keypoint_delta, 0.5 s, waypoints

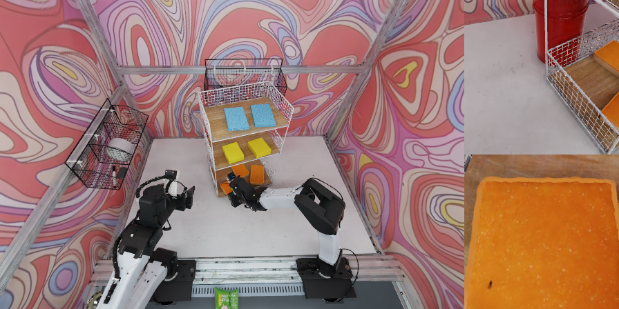R 7 851 454, -35 76 55, 84 1 54, 57. L -194 632 367, 20 42 88, 98 0 -22, 90. Camera 884, 0 77 64, 100 0 0

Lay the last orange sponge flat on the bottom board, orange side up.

R486504529533489536466487492 L500500500505500499496500501
